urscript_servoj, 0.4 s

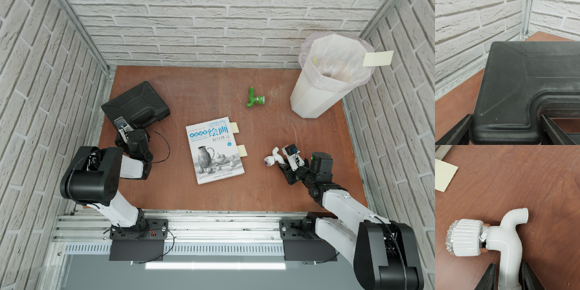R joints -1 66 10 6 -23 -25, 247 -246 22, 60 37 -71, 53 -85 0, 26. L joints -2 103 22 56 -37 -15, 369 392 62, 74 58 -35, 61 -79 -1, 73. Camera -12 37 844, 38 -1 -92, 0 -100 2
servoj([-0.0115, 1.1571, 0.1743, 0.1100, -0.3989, -0.4317]) # right
rq_move(180) # right
servoj([-0.0271, 1.8016, 0.3886, 0.9700, -0.6445, -0.2609]) # left
rq_move(46) # left

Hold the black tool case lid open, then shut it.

servoj([-0.0108, 1.0335, 0.2615, -0.1016, -0.4098, -0.4386]) # right
rq_move(255) # right
servoj([-0.0271, 1.8047, 0.3886, 0.9756, -0.6446, -0.2597]) # left
rq_move(54) # left
